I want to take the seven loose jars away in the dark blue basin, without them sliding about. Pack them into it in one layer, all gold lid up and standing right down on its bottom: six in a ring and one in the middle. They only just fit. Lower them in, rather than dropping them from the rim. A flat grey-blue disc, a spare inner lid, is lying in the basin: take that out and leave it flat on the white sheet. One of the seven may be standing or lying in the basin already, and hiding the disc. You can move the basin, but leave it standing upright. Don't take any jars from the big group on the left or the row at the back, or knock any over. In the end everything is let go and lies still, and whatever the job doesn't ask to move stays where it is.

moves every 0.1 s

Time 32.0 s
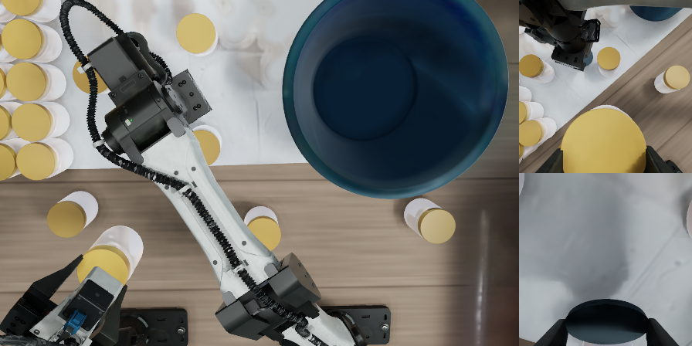C600 R474705240502600502586497551056 L461638196535581547578504437054

R490511502501502504490
R490509501501502504490
R489504503502502504490
R490505501501502504490
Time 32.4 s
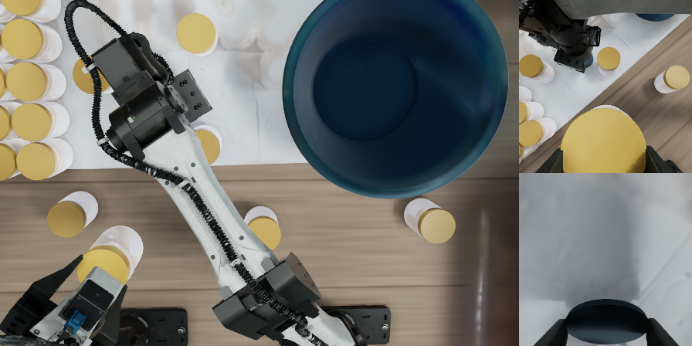C600 R474708241501600503586497551056 L461638196535581547578504437054

R490505500501502504490
R491507500500501504490
R491506500500501503490
R490502501501501504490
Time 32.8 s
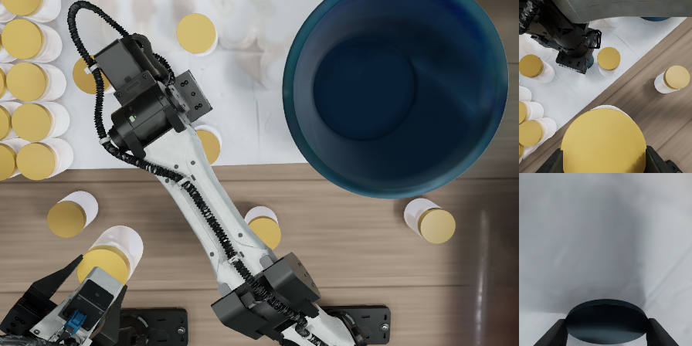C600 R474711241501600503586498551056 L461638196535581547578504437054

R491501500501501503490
R492500499500501503490
R492498499500501503490
R492498499500501503490
